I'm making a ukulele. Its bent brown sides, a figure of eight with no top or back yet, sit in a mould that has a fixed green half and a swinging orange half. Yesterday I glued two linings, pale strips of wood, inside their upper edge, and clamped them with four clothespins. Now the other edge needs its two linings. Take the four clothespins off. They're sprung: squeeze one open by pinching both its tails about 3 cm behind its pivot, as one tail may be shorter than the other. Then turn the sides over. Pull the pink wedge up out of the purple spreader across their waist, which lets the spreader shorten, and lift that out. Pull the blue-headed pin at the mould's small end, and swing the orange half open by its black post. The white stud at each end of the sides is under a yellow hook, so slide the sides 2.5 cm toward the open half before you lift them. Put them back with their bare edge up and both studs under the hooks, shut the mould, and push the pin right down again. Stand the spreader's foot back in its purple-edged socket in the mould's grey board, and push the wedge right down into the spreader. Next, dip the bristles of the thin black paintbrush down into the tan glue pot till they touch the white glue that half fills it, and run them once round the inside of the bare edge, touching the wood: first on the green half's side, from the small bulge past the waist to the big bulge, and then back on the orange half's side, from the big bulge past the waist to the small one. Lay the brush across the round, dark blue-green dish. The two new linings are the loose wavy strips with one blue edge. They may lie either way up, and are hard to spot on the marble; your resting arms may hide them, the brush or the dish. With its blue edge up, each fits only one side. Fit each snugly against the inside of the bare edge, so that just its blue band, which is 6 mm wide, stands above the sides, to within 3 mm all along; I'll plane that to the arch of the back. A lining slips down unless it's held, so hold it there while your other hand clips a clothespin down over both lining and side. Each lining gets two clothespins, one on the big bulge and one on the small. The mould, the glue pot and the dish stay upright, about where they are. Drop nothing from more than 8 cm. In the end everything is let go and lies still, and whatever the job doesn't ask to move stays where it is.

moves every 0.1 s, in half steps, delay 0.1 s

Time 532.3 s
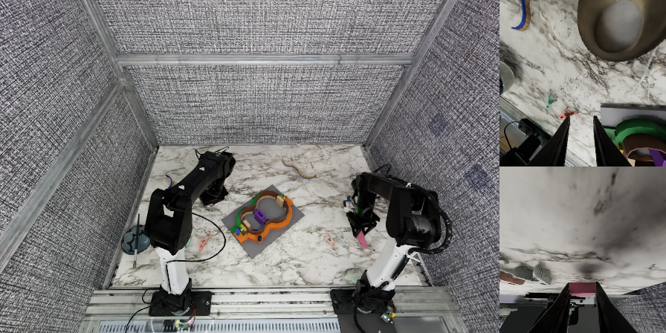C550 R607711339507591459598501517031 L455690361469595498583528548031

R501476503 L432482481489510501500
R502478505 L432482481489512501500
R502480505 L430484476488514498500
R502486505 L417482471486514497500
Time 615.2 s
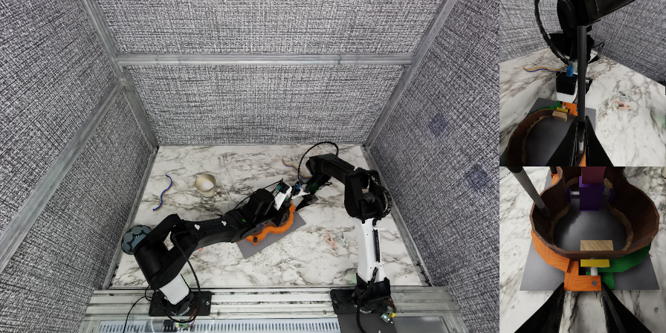C550 R546712373441573466450500587047 L534680358574541554563488423009

L455496501
L456496506
L454498510
L453498513
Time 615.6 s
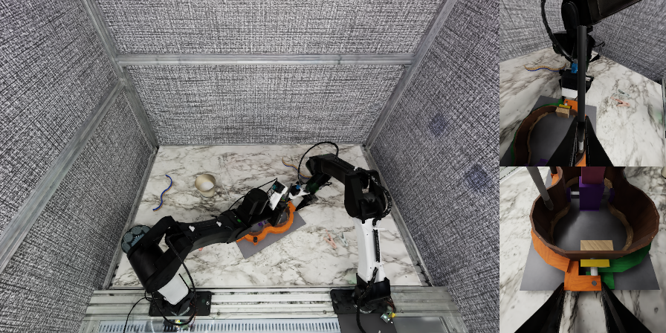C550 R546712373441573466450500587047 L530680357575541552561486422009

R503504499 L451498515500498506492
R503504499 L449496512502496507492
R503504499 L445496513502494507492
L444496510503494510492
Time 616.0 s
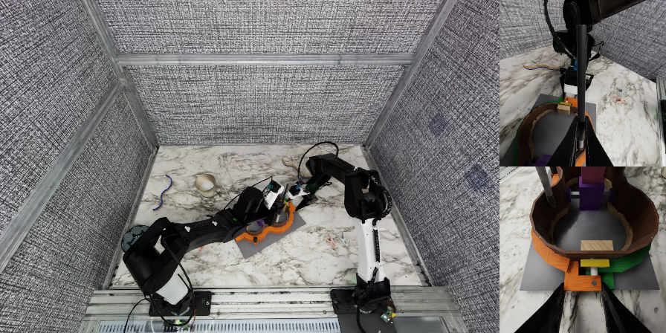C550 R546712373441573466450500587047 L527679357577540550559484421009

L442498510503492510492
L442500508505492510492
L440502507505490510492
L443502506505490510492
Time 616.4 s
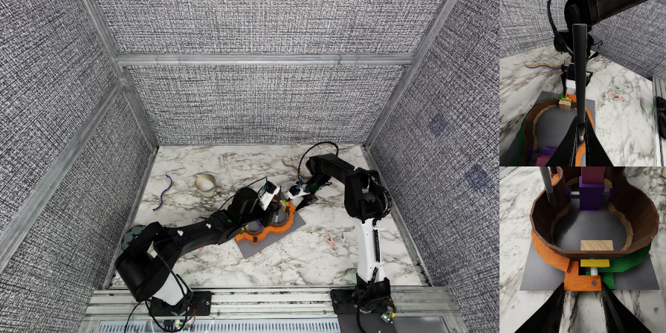C550 R546712373441573466450500587047 L524678355578540549558483420009

L444504504505490510492
L449506501504490512492
L453506496504490512492
L455508495502490511492
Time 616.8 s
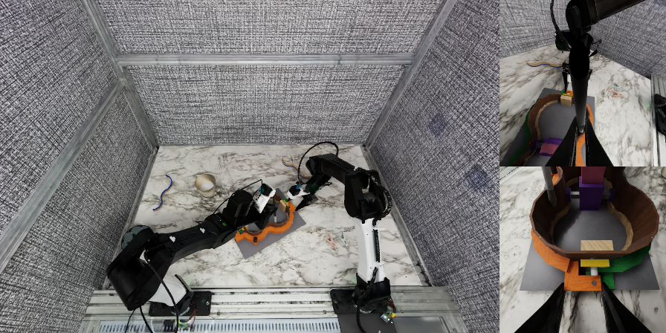C550 R546712373441573466450500587047 L520678352578540549558484420009

L456508491503490510492
L457508489503490510492
R504504499 L456508487501492509492
R508504503 L453510490501492511492
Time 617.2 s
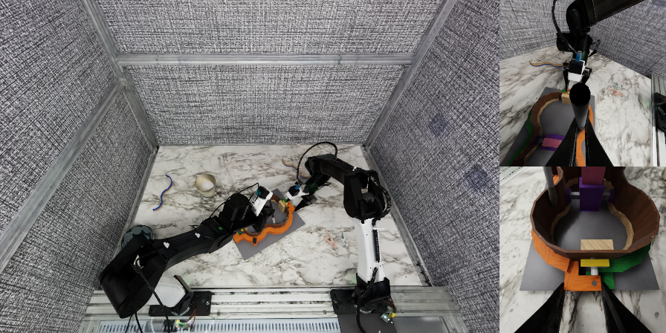C550 R544712372441573465449499586047 L518678350577538551560485421009

R511504504 L450512491499494510492
R515504505 L449514493498494512492
R517504506 L449516493496494511492
R519504506 L454522493494494513492
